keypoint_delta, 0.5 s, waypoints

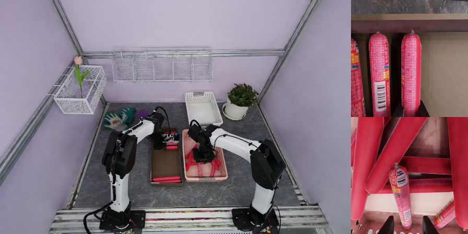R 135 813 361, -4 99 -10, 100 4 6, 33. L -64 845 467, 31 95 -1, 6 -3 -100, 15. Camera 870, 0 77 64, 100 0 0

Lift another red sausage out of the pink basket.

R498541503483493482490501489 L497503508500501509500500498
